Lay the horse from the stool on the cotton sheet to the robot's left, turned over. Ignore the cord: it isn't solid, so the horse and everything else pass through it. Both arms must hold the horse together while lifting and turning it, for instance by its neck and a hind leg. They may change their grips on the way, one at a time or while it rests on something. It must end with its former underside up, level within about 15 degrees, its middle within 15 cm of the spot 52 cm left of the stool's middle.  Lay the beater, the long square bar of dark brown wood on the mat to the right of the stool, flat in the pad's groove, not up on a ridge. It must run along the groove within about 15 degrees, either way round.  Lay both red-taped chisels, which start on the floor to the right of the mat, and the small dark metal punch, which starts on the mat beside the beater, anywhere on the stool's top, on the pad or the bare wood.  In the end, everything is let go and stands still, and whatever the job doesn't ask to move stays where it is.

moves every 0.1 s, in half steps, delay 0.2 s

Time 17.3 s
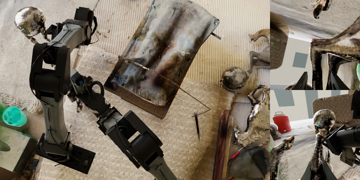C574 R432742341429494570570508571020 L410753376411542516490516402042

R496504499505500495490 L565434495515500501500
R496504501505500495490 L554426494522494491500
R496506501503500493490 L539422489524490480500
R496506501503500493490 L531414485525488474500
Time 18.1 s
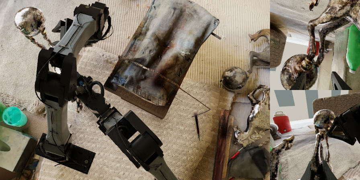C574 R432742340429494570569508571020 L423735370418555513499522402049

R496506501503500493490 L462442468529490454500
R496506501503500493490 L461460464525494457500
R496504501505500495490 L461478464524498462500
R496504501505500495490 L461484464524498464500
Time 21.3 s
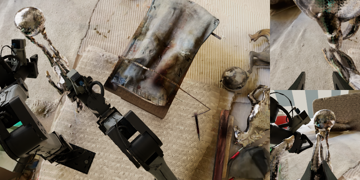C574 R432742340429494570569508571019 L398755362509556582600494493049

R496504501503500495490 L527524494505502441500
R496506501503500493490 L525520494506502445500
R496504501503500493490 L521514493505502458500
R496504501505500495490 L521510493502504463500
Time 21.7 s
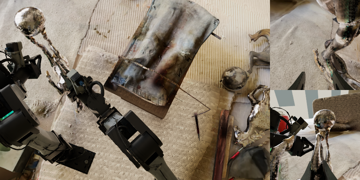C574 R432742340429494570569508571019 L401760363524549584594467493049

R496502501505500495490 L517510494502504465500
R496504501505500495490 L514510497504504464500
R496504501505500495490 L508506500505504468500
R496504501503500493490 L508502500503504470500
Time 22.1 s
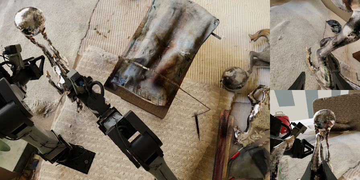C574 R432742340429494570569508571019 L404763362535543583584447492049

R496506501503500493490 L502494502504504483500
R496502501505500495490 L497488503506502492500
R496502501505500495490 L491486506506500499500
R496504501505500495490 L491488504
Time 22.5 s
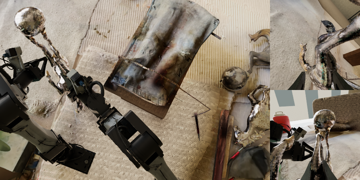C574 R432742340429494570569508571019 L406764362541539583578438491049

R496504501505500495490 L489490505
R496506501503500495490 L489490505505500503500
R496506501503500493490 L491492504505500503500
R496506501503500493490 L494496501
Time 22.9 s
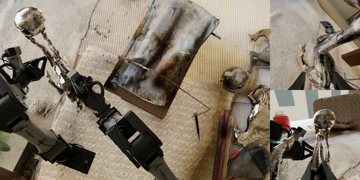C574 R432742340429494570569508571019 L405763362541538583577437491049

R496502501505500495490
R496502501505500495490
R496504501505500495490
R496504501505500495490
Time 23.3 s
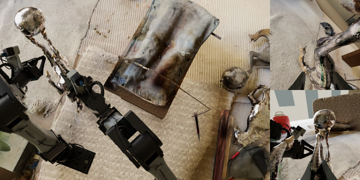C574 R432742340429494570569508571019 L405763362540537584578438490049

R496506501503500493490 L508502506
R496506501503500493490 L517506511
R496504501505500495490 L523512519
R496502501505500495490 L528522522492498494500
R496504501505500495490 L525526521488496492500
R496504501503500495490 L516522517488496494500
